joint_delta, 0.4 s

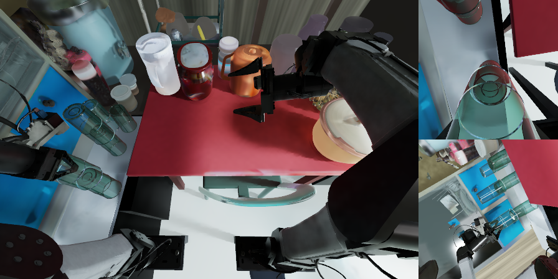R joints -8 101 91 -73 -71 32, 355 -66 267, 16 93 -32, -47 -21 -85, 92. L joints 52 87 79 -77 11 60, 195 380 176, 20 -4 -98, -14 -99 2, 62. Camera 55 -5 553, 50 1 -86, 1 -100 -1

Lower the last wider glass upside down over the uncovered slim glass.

R500500500500500500501 L505506473529503506460
